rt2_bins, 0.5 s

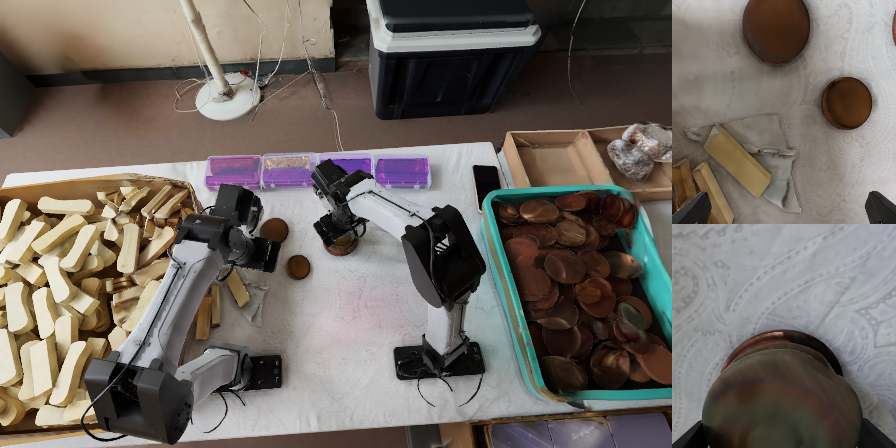R 325 -28 59, 14 8 -99, 52 -86 0, 87. L 231 175 141, 23 -5 -97, -23 -97 0, 94. Camera -86 -7 872, 47 -1 -88, -6 -100 -2

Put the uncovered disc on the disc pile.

0 128 127 126 128 128 128 37 128 128 128 128 128 128 0
